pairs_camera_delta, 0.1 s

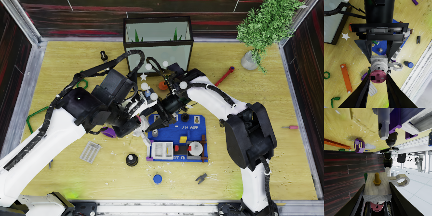R -56 50 759, -81 58 14, 50 79 -36, 48. L -86 39 699, 33 19 92, 50 79 -35, 33. Camera 857, 1 -42 -91

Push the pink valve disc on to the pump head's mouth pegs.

R: position x=+0 y=+0 z=+0 grip=-12 | L: position x=-1 y=+8 z=+11 rotation rx=-1.9 ry=-0.9 rz=+0.4 grip=-6
